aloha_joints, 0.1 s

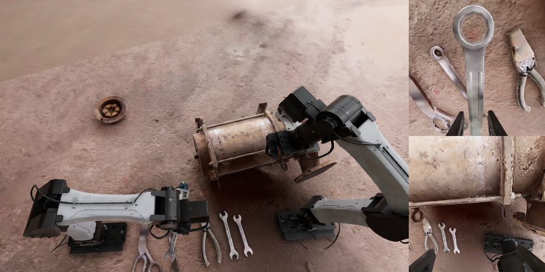R joints 35 73 91 -95 -1 28, 173 -256 271, 18 14 -97, 13 -98 -11, 93. L joints -89 97 73 -68 1 -73, 4 83 98, -1 2 -100, -28 -96 -2, 29. Camera -109 -7 864, 50 -2 -86, -6 -100 -1
[-1.548, 1.690, 1.280, -1.179, 0.015, -1.274, 0.31, 0.614, 1.278, 1.593, -1.663, -0.010, 0.489, 0.99]

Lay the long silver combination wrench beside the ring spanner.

[-1.611, 1.731, 1.283, -1.132, 0.009, -1.526, 0.00, 0.419, 1.268, 1.637, -1.664, -0.001, 0.242, 1.00]
